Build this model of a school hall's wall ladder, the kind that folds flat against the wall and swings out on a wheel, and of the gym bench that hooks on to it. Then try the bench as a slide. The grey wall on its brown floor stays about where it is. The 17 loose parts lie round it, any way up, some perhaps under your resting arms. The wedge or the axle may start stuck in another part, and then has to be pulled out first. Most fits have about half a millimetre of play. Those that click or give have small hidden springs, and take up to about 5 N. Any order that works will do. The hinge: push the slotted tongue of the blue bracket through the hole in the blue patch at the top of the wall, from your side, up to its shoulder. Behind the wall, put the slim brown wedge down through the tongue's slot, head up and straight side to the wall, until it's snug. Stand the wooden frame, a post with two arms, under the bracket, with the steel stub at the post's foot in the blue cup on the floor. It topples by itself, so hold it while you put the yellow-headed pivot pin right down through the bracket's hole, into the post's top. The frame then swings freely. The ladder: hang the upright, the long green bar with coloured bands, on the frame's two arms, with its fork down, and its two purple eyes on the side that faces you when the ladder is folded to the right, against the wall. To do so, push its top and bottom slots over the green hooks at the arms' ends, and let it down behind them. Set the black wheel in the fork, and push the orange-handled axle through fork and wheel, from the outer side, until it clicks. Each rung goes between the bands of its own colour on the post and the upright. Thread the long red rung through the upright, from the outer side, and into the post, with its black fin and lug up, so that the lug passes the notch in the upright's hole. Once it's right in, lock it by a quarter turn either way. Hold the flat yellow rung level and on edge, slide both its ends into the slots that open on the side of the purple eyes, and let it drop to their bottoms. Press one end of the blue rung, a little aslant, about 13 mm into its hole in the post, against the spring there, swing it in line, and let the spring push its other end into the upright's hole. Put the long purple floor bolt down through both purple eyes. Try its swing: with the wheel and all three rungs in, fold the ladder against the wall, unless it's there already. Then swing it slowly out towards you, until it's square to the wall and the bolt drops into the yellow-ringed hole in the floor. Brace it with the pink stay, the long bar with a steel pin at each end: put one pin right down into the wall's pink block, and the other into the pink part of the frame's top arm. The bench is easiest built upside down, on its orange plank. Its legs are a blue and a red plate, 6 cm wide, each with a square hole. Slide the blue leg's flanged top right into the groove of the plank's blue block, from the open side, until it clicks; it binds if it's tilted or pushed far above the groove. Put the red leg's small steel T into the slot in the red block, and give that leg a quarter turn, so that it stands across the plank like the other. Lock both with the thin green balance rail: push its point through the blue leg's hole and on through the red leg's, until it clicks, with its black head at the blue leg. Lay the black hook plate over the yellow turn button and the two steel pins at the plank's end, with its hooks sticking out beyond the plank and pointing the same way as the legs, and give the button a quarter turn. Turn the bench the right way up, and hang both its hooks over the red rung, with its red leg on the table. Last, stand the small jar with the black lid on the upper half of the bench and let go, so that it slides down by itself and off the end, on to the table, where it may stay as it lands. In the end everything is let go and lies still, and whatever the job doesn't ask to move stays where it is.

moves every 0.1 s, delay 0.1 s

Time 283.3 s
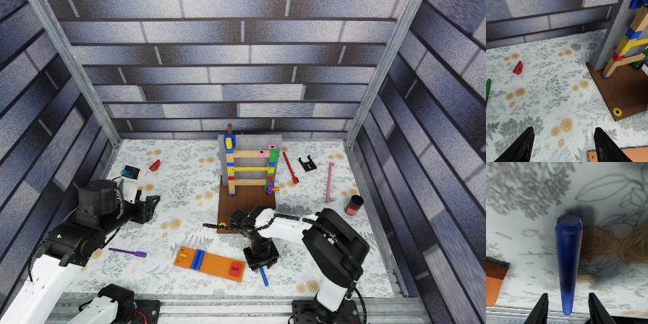C550 R522718310508596474595500531041 L436656345524557579596501470060

hold
R500501500500500500460
R500500500500500500460
R500500500500500499481
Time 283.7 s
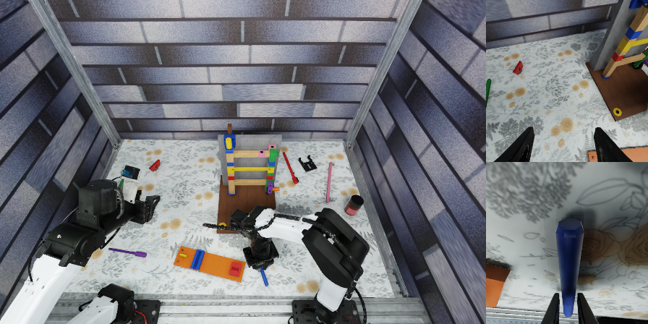C550 R522718310508596474595501531011 L436656345524557579596501470060

R500500500500500499490
R500500500500500499490
R500500500500500500490
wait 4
R503492497499499498490
R505484495498499497490
R503476500500503498490
R498469507503506500490
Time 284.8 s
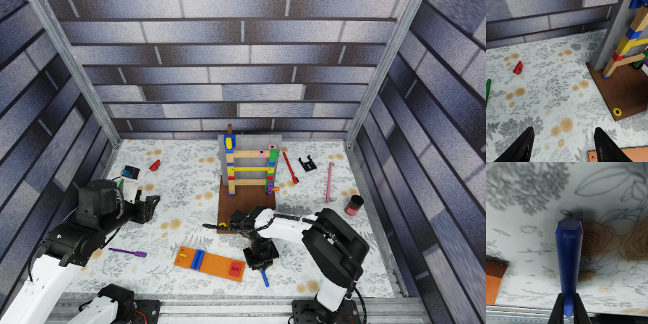C550 R522717309510596473595499531011 L436656345524557579596501470060

R494466521511514504490
R492466531517520506490
R488466542525525511490
R483467553531529514490
